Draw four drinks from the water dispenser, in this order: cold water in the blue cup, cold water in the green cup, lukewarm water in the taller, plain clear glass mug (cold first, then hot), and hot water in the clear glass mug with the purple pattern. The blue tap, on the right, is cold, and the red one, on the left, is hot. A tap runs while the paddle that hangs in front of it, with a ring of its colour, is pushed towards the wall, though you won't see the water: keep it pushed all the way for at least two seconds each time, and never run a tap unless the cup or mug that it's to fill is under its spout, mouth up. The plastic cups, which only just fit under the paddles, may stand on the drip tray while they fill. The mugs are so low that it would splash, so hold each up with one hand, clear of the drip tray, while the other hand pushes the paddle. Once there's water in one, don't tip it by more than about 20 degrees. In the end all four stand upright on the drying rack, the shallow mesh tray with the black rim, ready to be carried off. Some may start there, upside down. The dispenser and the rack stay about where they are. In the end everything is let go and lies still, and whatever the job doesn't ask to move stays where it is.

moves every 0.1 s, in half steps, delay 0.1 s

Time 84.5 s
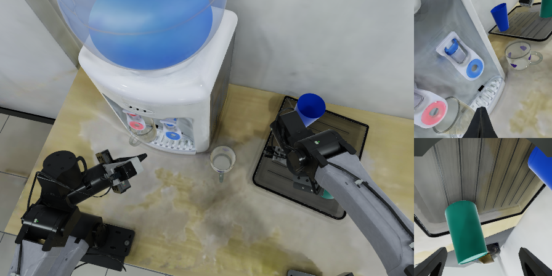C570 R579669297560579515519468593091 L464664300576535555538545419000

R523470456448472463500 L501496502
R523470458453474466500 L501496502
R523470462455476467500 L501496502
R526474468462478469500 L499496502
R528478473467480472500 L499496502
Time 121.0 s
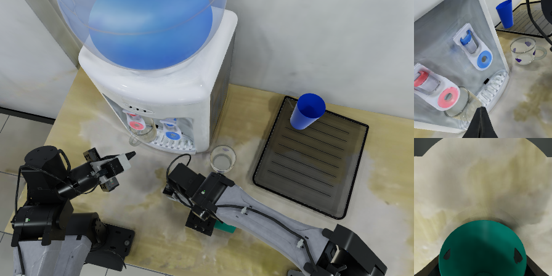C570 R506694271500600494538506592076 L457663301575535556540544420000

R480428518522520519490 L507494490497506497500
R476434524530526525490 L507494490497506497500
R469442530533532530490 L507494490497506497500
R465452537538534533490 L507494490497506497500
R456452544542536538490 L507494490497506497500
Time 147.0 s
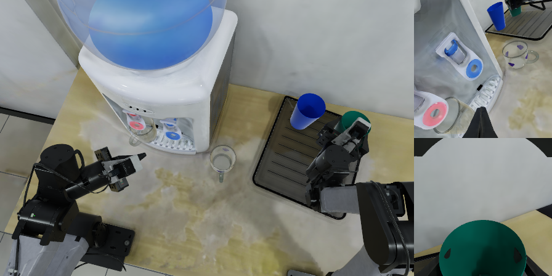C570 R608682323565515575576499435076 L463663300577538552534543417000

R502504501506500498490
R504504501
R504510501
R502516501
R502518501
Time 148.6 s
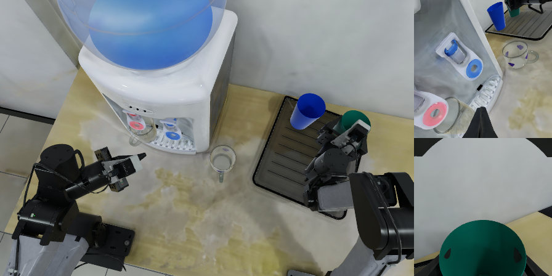C570 R608683324565511575576503435078 L463663300577538552535543417000

R501514498494500500514 L469450507498490509500
R504492499 L460442505495488512500
R504476499508502500500 L465458502491492511500
R494470487510502499500 L466462497489492512500
R483466476510502499500 L465464495485492513500
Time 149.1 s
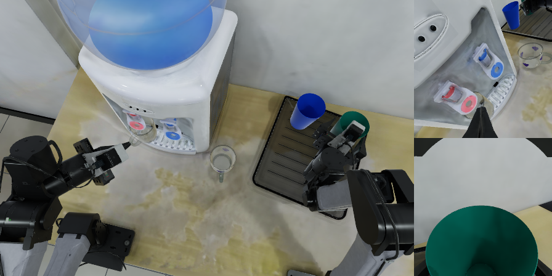C570 R608688323564517575576497435091 L456649303569540560540548422000

R482464474512502499500 L470468496487494512500
R471452465516502499500 L470466496489494512500
R463438457521504500500 L469472494486494510500
R451426445523506500500 L472472496486494510500
R444416441528506503500 L478476496488496508500
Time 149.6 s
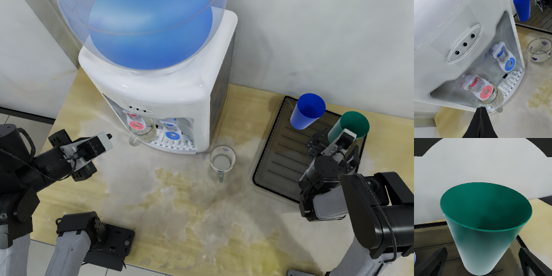C570 R601692316562522576579491439091 L448637304560547565543550425000

R457418450528508503500 L488492493489498505500
R454422457526506505500 L490502494488498503500
R448424463525504507500 L493504496490500501500
R433426463522500510500 L492504500490498501500
R452440470519502509500 L494504502492498500500
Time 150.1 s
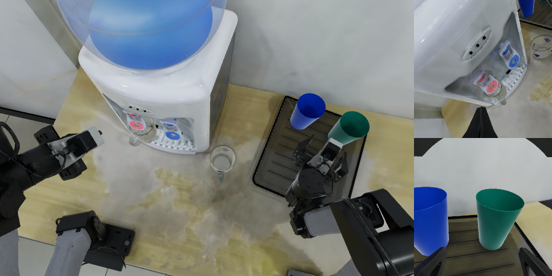C570 R587684310557518580582493444091 L446633303557550565543550425000

R454448469515502510500 L498506501493500498500
R451456466511502509500 L498508501493500498500
R431450463511498509500 L499510502493500498500
R452452470513500509500 L501508502493502498500
R455456473511502509500 L501508502
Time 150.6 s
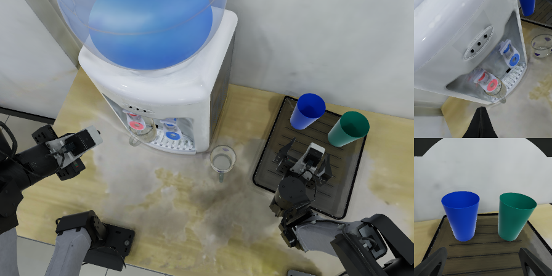C570 R573679306549519585587495451091 L445633303556551565543549424000

R449454475512502511500 L501508502
R428444475512498513500 L501506502
R445444480515500515500 L501506502
R451450481514502513500 L501506502
R446456480512502511500 L501506504
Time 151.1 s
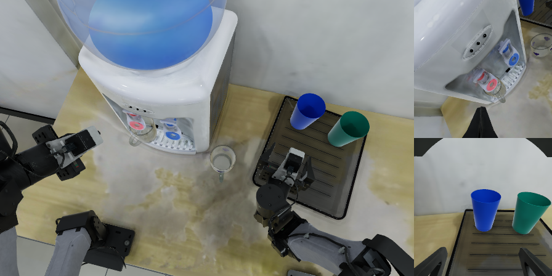C570 R561677303543521588590495457091 L445634303556551565542549424000

R426452481512498513500 L501506504
R444452485514502513500 L501506504
R448456486512504513500 L499506504
R446460484512502511500 L501506504
R427460485512498511500 L501504502
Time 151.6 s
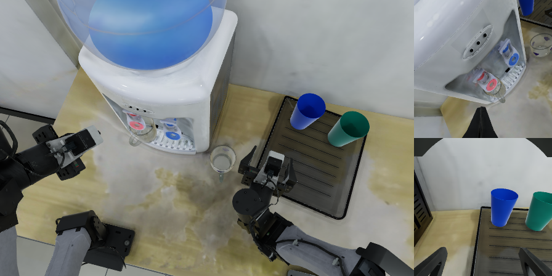C570 R548675301536521591593496464091 L445634303557552564543549424000

R444466487511502509500
R445474489509502508500
R441474490509502508500
R424472490509498510500
R443472491509500510500
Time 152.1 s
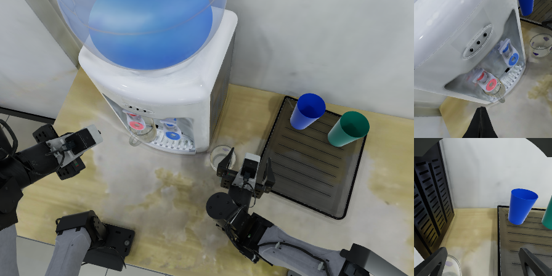C570 R533674300529522593596497471091 L445634303557552564543548423000

R443474491509500510500
R438476493509500510500
R419476494509498510500
R440474492511500509500
R442474494510500507500
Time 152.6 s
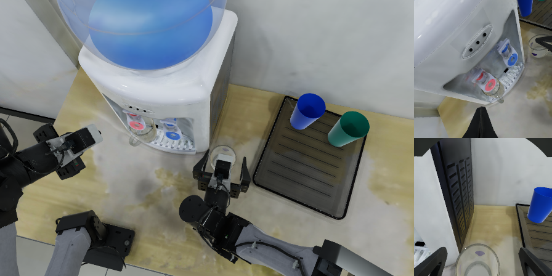C570 R516675300521523595598498479091 L446634303558552563543547423000

R438474495510500507500
R418472496509498510500
R438470495509500510500
R440474494509498508500
R436480495508498506500
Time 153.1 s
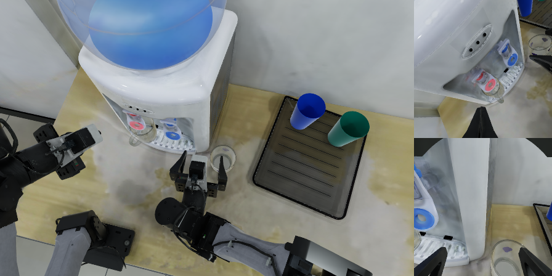C570 R503675300516523596599498484091 L446634303558552563543547423000

R416484497508496506500
R432478494508496506500
R434478494507496504500
R431482497505496505500
R413484500506492507500
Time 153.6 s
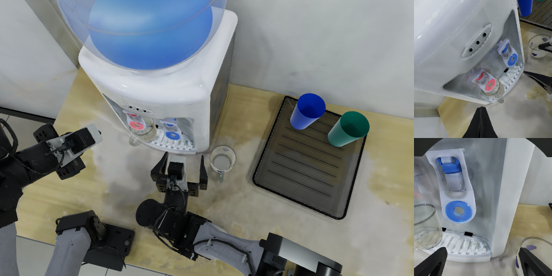C570 R489678301511522597599499489091 L446634303558552563543547423000

R431484497505494505500
R430486495505492503500
R422486497505492503500
R414486497505490505500
R416488497505490503500
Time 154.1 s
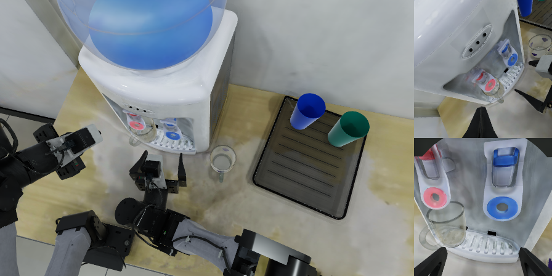C570 R474680303506521598600500494091 L446634303558552563543547423000

R429488497503490503500
R437484499503492503500
R456480498503494503500
R466480504504496505500
R475482507504498505500
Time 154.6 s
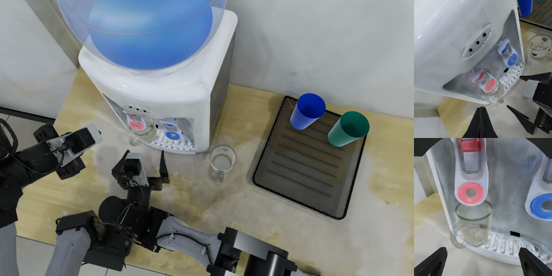C570 R465682305501521598600499499091 L446634303558552563543547423000

R478482510504498505500
R483480515504500505500
R485478515504500507500
R488476516504502507500
R493478521506502507500
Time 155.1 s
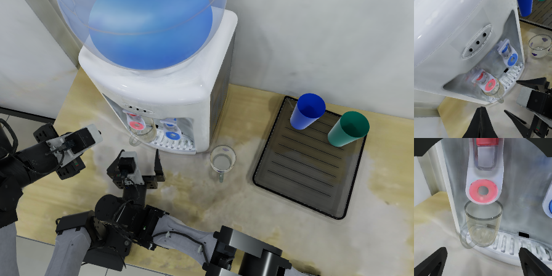C570 R461683306499522598600499501091 L446634303558552563543547423000

R496478522506502507500
R497476518506502507500
R494470510505502511500
R493464506506502513500
R493464504506504513500
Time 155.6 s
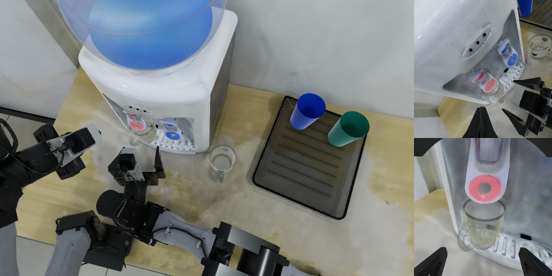C570 R461685308499522597600496502091 L446634303558552563543547423000

R495464504508504512500
R495466504508504512500
R497470503506504513500
R497470503506504513500
R497470503505504511500
R497470503507504510500
R497468503507504510500
R497470503506504513500
R497470503506504513500
R497470503506504513500
R497470503507504510500
R497470503507504510500
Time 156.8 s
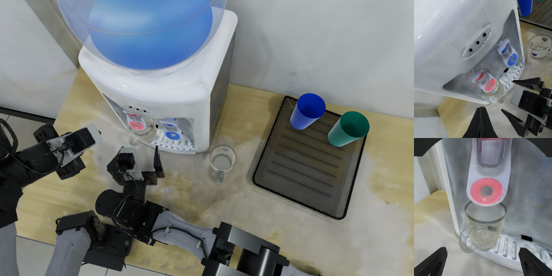C570 R461684308499522598600497502091 L446634303558552563543547423000

R499472502505504511500
R499474502505504511500
R499474502505504511500
R499474502505504511500
R501474502505504509500
R501476502505504509500
R501476502505504509500
R501476502505504509500
R501476502505504509500
R501476502505504509500
R501476502505504509500
R501478502505504509500
R502482501504504507500
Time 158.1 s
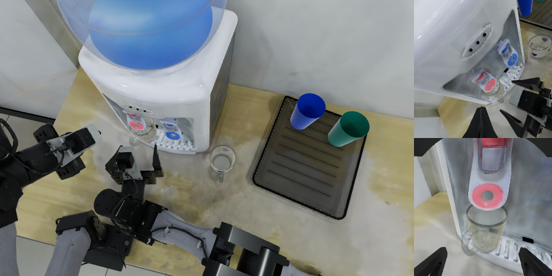C570 R460682309499521598600499502091 L446634303558552563543547423000

R502484501504502507500
R504488501504502505500
R504488499504502505500
R504490499
R504492499
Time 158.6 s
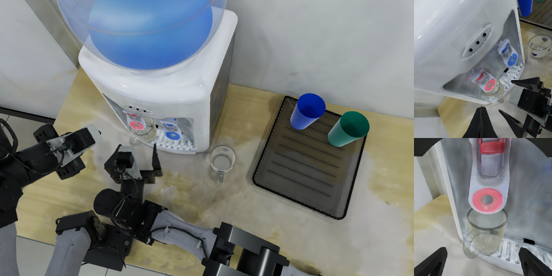C570 R460681309498520598600501501091 L446634303558552563543547423000

R504494499
R504494499
R506494498
R506494498
R506494498
R506494498
R506494498
R506496498
R504496499
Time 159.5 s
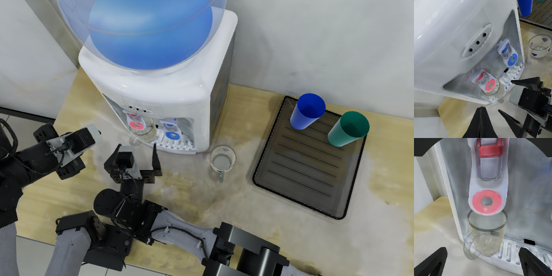C570 R460681309499520598600503501091 L446634303558552563543547423000

R504498499
hold
hold
hold
hold
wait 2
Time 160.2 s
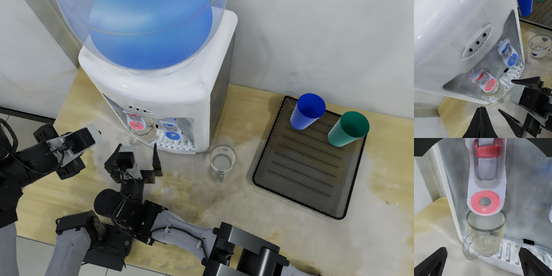C570 R460681309499519598600503500091 L446634303558552563543547423000

hold
R500496500
R500496500
R502500516500504500500
R502502530500508500500
R502506545500510500500
R501514556499510498500
R503538555496506493500
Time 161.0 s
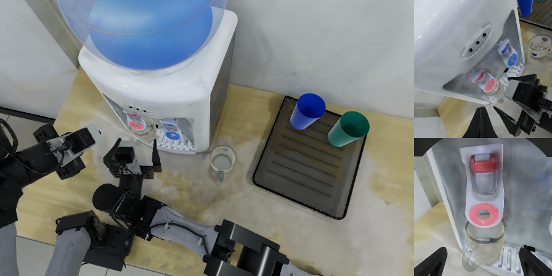C570 R460677314502517599600507497091 L446634303558552563543547423000

R503552549495502489500
R499550534494500487500
R491542527495496489500
R486534525495494491500
R486532525494494493500
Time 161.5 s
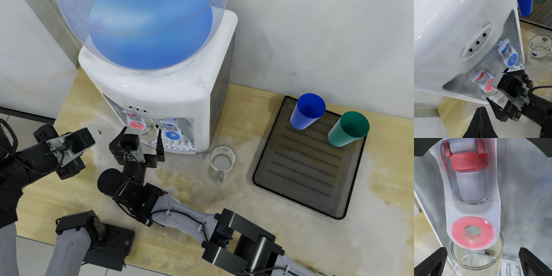C570 R463680320507517598600505492091 L446634303558552563543547423000

R487534527494494493500
R488536522494494493500
R488540522493492491500
R488542522493492491500
R485542521493492491500
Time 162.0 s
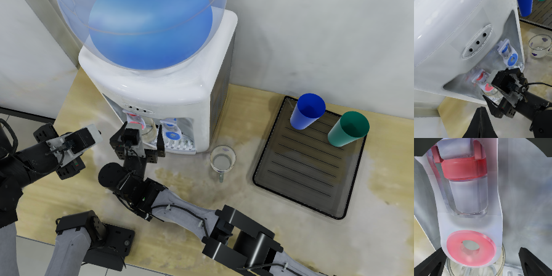C570 R463679323507517598599506491091 L446634303558552563543547423000

R484538517494492493500
R485536513494492493500
R486536508493492491500
R486534508493492491500
R486534508493492491500
R485534506494492493500
R486534508494492493500
R486534508494492493500
R486534508494492493500
R486534508494494493500
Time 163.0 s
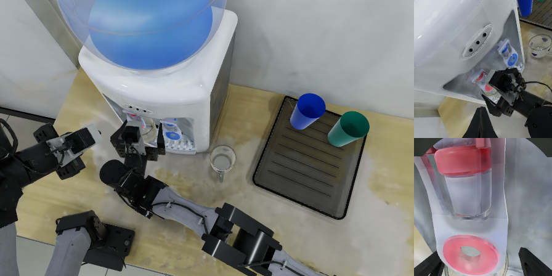C570 R463680325507517598600505492091 L446634303558552563543547423000

R488534508494494493500
R491532505496494493500
R493526504496494493500
R493526504496496495500
R493526504496496495500
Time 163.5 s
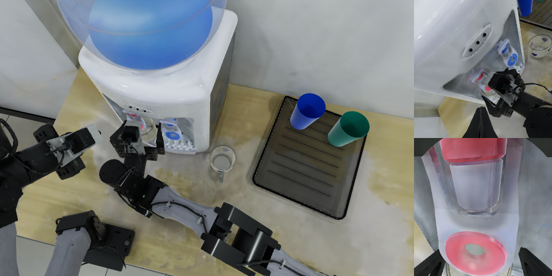C570 R462681325506518598600504493091 L446634303558552563543547423000

R493524504497496497500
R493524504497496497500
R493524504497496497500
R493524504497496497500
R493524504497496497500
R495520504
R497510503
hold
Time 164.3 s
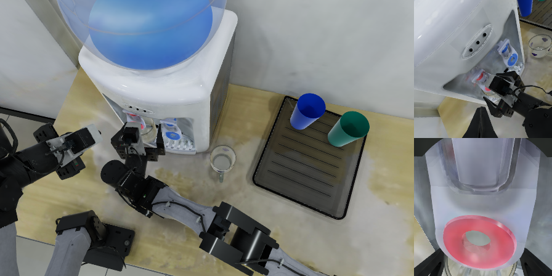C570 R462685326505519598600502495091 L446634303558552563543547423000

R498496501
R498496501
R498496501
hold
hold
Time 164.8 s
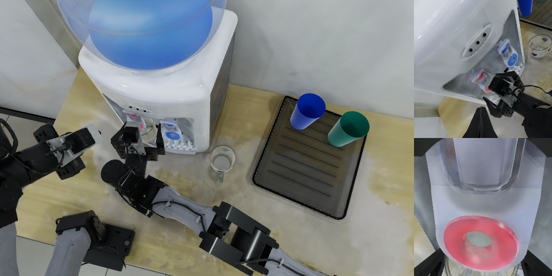C570 R461684326504519598600503495091 L446634303558552563543547423000

hold
hold
hold
hold
hold
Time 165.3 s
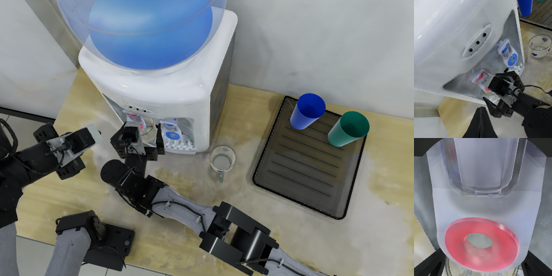C570 R461684326505519598600502495091 L446634303558552563543547423000

hold
hold
hold
hold
hold
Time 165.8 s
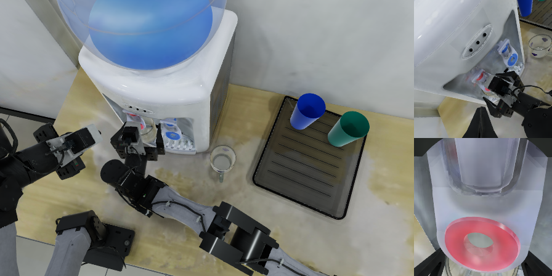C570 R461684326505519598600502495091 L446634303558552563543547423000

hold
hold
R500500500500500500460 L515496500499500496500
R500500500500500500460 L529492500498502492500
R500500500500500500473 L554488501498504486500
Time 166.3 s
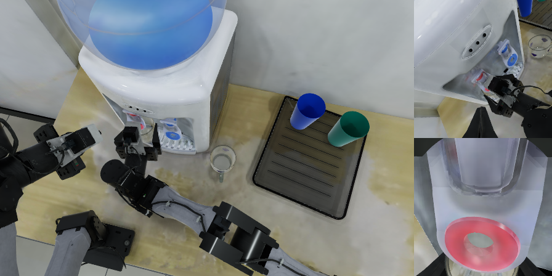C570 R461684326504519598600502495067 L448634303560552561541545421000

R500500500500500500479 L568484506496500480500
R500500500500500500479 L567486510493496477500
R500500500500500500479 L560490520491490476500
L544490525494486479500
L541490526495486481500
